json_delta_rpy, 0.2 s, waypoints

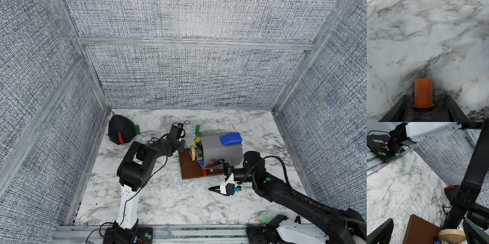R 184 -33 190, 0 97 -24, 69 17 71, 91. L 469 96 14, 59 -21 -78, -34 -94 0, 51. Camera -92 98 900, 63 -3 -78, -1 -100 3

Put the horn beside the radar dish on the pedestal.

{"right": {"position": {"x": -0.1, "y": 0.0, "z": 0.1}, "grip": 0.99}, "left": {"position": {"x": 4.9, "y": -0.4, "z": -1.1}, "rotation": {"roll": 0.0, "pitch": -0.9, "yaw": 0.5}, "grip": 0.12}}
